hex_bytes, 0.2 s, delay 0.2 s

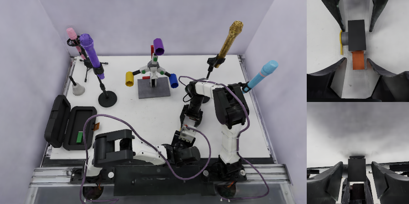R 170 924 395, -16 91 -39, 93 1 -36, 56. L 137 902 315, 33 49 81, 92 1 -38, 42. Camera 948, -1 86 51, 100 1 0

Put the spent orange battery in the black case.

7FD8037FC80080080063C7F67F78028008008008C8
